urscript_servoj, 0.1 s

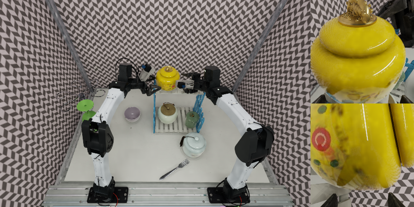R joints 15 105 100 -16 -25 -79, 509 -87 321, 70 64 -32, 45 -4 89, 61. L joints -12 114 112 -27 53 23, 487 61 318, 34 -90 -27, -93 -36 1, 88. Camera -130 65 882, 64 0 -77, 0 -100 0
servoj([0.2581, 1.8287, 1.7495, -0.2834, -0.4373, -1.3808]) # right
rq_move(90) # right
servoj([-0.2168, 1.9869, 1.9618, -0.4671, 0.9336, 0.3992]) # left
rq_move(16) # left

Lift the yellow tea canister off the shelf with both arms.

servoj([0.2590, 1.8334, 1.7560, -0.2849, -0.4289, -1.3749]) # right
rq_move(88) # right
servoj([-0.2159, 1.9898, 1.9662, -0.4789, 0.9037, 0.4000]) # left
rq_move(12) # left
